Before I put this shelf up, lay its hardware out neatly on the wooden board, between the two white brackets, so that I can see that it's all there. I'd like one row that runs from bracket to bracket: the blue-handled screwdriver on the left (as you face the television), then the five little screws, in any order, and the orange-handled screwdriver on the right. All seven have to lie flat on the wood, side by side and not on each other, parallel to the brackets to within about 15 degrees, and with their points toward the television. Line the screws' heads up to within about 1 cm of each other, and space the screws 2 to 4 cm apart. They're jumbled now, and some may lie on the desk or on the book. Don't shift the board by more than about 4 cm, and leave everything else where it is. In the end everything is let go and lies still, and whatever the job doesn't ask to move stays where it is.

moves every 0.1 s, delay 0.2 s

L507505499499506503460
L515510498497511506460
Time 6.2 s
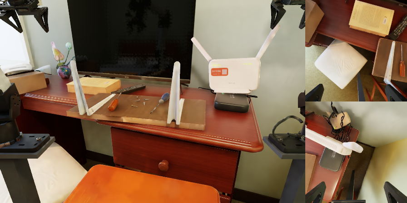C520 R616496421502589545600500497095 L395496427503588548600499496095

L525517496495517509460
L529520494495521511467
L531521493495521512476
L531521493496521512492
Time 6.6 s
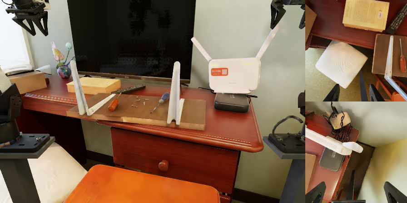C520 R616496421502589545600500497095 L401500427505590544599503483038

L523515495498515510500
L522517495498515509500
L525518495498515509500
L522516495498514508500
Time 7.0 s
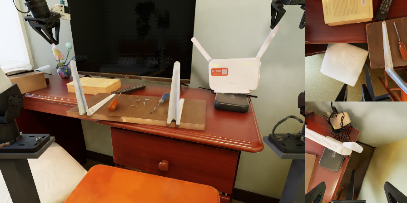C520 R616496421502589545600500497095 L412507425505593537591511461023

L525517495497515508500
L526520497497516508500
L522520497496514508500
L525523497495515508500
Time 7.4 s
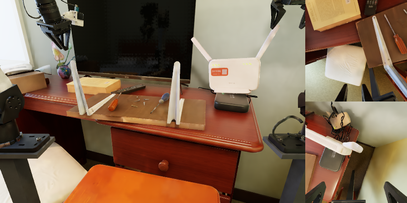C520 R616496421502589545600500497095 L421512424504594535583516446023

L527523497495516508500
L523521496496514507500
L526523495495516507500
L527523495495517507500
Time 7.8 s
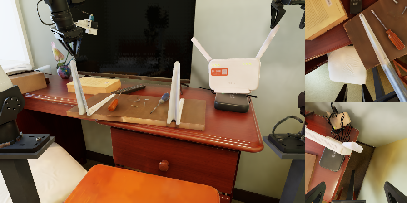C520 R616496421502589545600500497095 L431519423503595530571519432023

L523520496496515506500
L526523495495517506500
L527524495495518507500
L524521495495516506500
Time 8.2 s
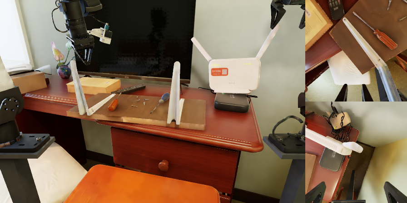C520 R616496421502589545600500497095 L441525421503597525557519420023

L527523494495517506500
L528522495495518505500
L524519496496516505500
L528520496495518504500
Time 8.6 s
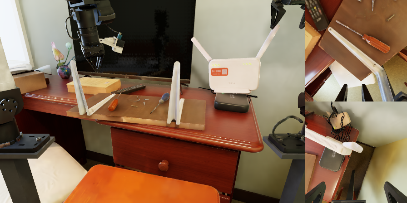C520 R616496421502589545600500497095 L450532420502598521541518410023

L532518496495519503500
L529514497496517502500
L531516496495519502500
L532518494494520502500
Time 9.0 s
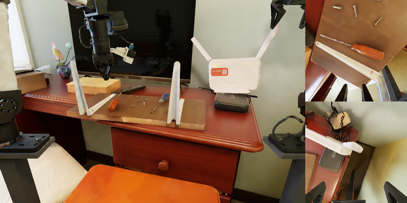C520 R616496421502589545600500497095 L459540419500599516523516404023

L529515495495518502500
L532518493494519502500
L532520493493520502500
L528517494494517501500
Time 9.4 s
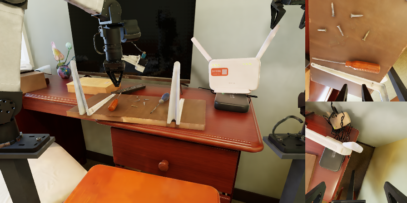C520 R616496421502589545600500497095 L468546418499599513504513401023

L526519493493518501500
L522517492493517501500
L522516494494516501500
L517513493494514501500
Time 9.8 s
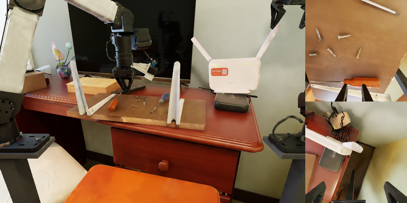C520 R616496421502589545600500497095 L477552418499600508487508401023

L512512492494512501500
L509511493495510500500
L507511494495509500500
L507510494495508500500
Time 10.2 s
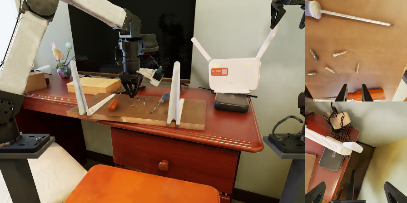C520 R616496421502589545600500497095 L482556417499600506474505404023

L506511493495508501500
L506510493495508501500
L507509493495508501500
L505507494495506501500
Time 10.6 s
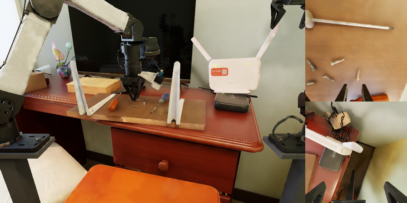C520 R616496421502589545600500497095 L484559417500600504467504406023

L504505494496504500500
L502503494496503500500
L501502493496502501500
L500502493496501501500
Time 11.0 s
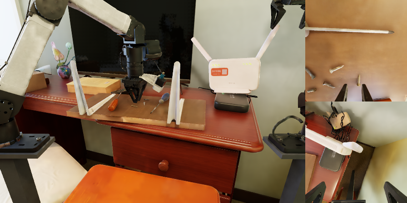C520 R616496421502589545600500497095 L485561417500600503463503407023

L500502493496501501500
L499502493496501501500
L498501494497501502500
L497501496
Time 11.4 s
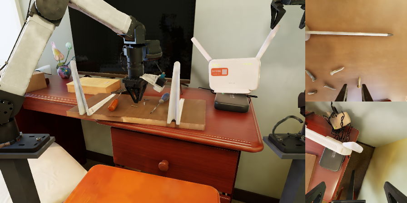C520 R616496421502589545600500497095 L486561417501600502462502408023

L497500498
L498500499
hold
hold
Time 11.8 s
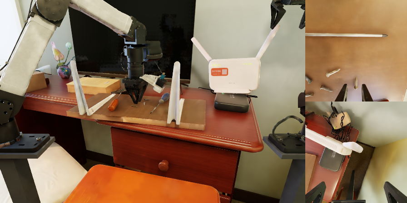C520 R616496421502589545600500497095 L486562415499600500461500408023

hold
L497504500500501500500
L495506500
L493509499500503500500
L494508499
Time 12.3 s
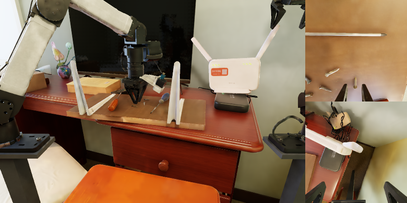C520 R616496421502589545600500497095 L485562415499600500461499408023

L497508500
L500507501
L500509501
L499510501
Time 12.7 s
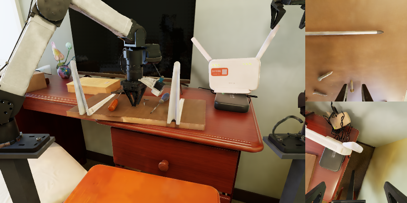C520 R616496421502589545600500497095 L484564414498600499458498409023

L500507501
L500505501
L500504501
L499504501
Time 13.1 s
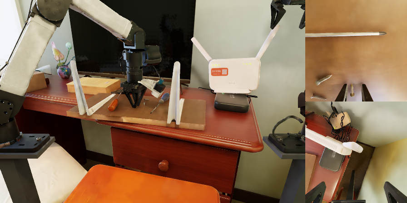C520 R616496421502589545600500497095 L484565414498600499458499409023

L499504500
L499504500
L499504500
L499502501
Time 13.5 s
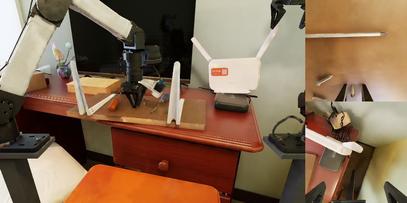C520 R616496421502589545600500497095 L484566414499600500458499409023

L499502500
hold
L499502500
hold
hold
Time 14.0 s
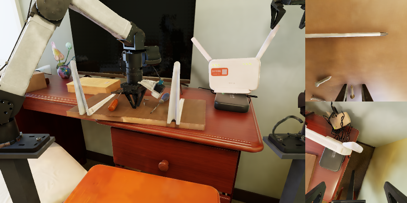C520 R616496421502589545600500497095 L484566414499600500458500409023

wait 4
L499504500
L499506500
L499506500
L499505500
L499505500
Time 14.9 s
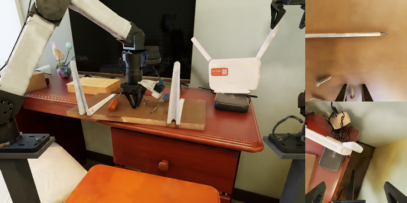C520 R616496421502589545600500497095 L484566414500600500458500409023

L499505500
L499505500
L499505500
L499505500
L499505500
L499505500
L499505500
L499505500
L499505500
L499505500
L499493500
L499480500
L497476503
L496473506
L497482506
L496491505
